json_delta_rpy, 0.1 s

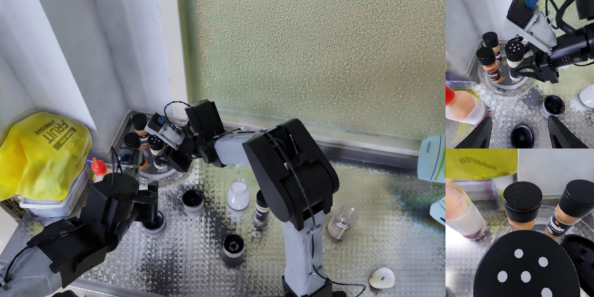R 393 62 91, 32 77 -55, 92 -39 0, 37. L 253 90 172, 83 -20 -52, -24 -97 0, 62. Camera -139 -46 805, 60 -6 -80, -10 -100 0

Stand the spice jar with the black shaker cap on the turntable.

{"right": {"position": {"x": 0.1, "y": -0.1, "z": -2.3}, "grip": 0.00}, "left": {"grip": 0.68}}
